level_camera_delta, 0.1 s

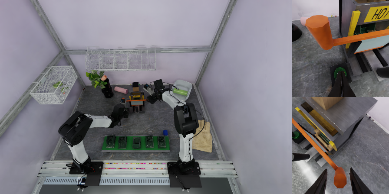R 14 758 603, -47 78 42, 67 0 75, 41. L -183 827 547, 16 57 81, 98 0 -20, 0. Camera 884, -1 77 63, 100 2 0

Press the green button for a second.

R500500500500500500501 L496477475489506504500
